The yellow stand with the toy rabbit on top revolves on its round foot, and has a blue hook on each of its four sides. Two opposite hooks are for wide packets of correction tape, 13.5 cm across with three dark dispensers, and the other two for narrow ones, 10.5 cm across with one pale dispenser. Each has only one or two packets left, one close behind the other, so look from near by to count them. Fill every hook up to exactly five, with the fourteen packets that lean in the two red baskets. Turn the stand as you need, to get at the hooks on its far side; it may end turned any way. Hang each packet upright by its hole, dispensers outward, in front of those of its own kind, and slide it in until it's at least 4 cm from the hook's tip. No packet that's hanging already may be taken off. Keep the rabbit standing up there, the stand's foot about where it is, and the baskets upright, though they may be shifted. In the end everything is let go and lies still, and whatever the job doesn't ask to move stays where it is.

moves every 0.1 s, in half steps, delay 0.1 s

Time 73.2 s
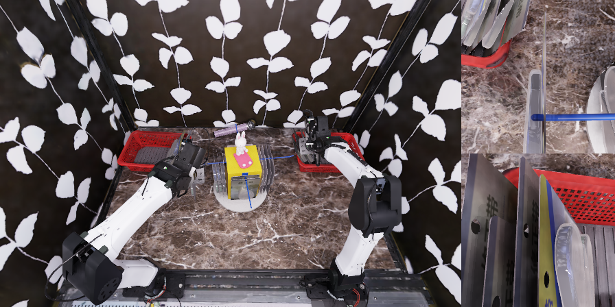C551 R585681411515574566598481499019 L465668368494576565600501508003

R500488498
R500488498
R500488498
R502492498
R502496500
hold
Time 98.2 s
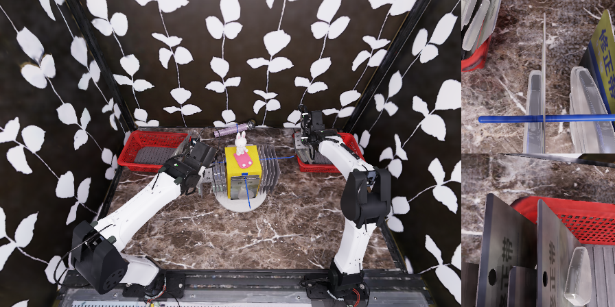C551 R582681419515573566598481499019 L472668370495576565600501507003

L535500508
L529500507
L525502506
L525502506
L525502506
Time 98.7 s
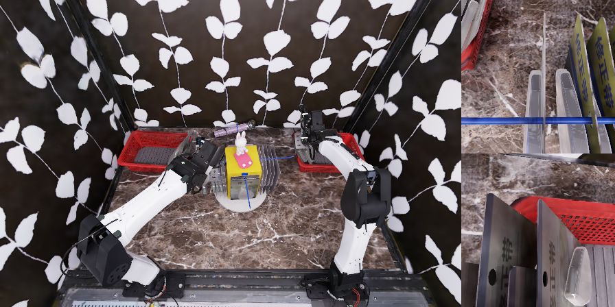C551 R582681419515573566598481499019 L477668370495576565600501507003

L519502506500500502514
L513502507500500502509
L509500506500500502506
L509502504
L510504502
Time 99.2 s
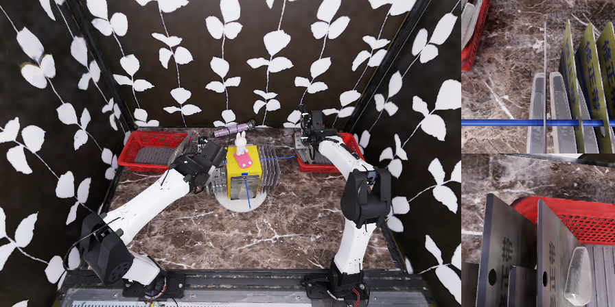C551 R582681419515573566598481499019 L478667370495575566600500508012

L510506502
L510508502
L510508502
L510508502
L508508502
L506508499
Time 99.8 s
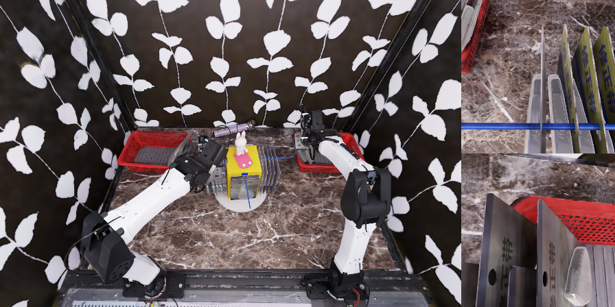C551 R582681419515573566598481499019 L479667371494575566600500508012

L502504498
hold
hold
L500484498
L501470496
